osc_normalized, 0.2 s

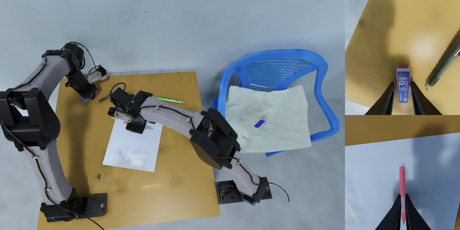R 298 94 13, 6 18 -98, 95 -32 0, 9. L 459 302 12, 0 1 -100, -72 -70 -1, 34. Camera 59 -4 729, 36 -8 -93, -9 -99 5

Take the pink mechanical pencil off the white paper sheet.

[0.007, -0.009, 0.102, 0.003, -0.004, -0.002, 1.00, -0.005, -0.004, 0.109, 0.007, -0.013, 0.001, 0.24]
